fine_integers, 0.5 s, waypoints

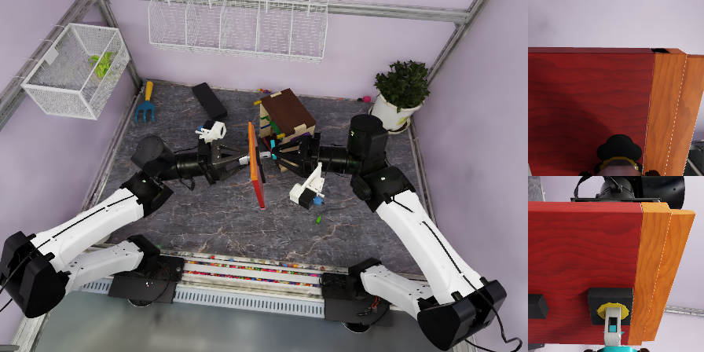R 200 -41 364, 9 98 -15, -2 15 99, 21. L 192 39 350, 18 -97 14, -2 14 99, 28. Camera -160 -30 888, 50 3 -87, 10 -100 2
20016,-4063,36395,682,23166,19929,2148,19227,3895,34977,14297,1350,1407,2781

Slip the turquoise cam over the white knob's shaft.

20317,-3950,35950,896,23111,19926,0,19234,3896,34997,14288,1341,1419,0
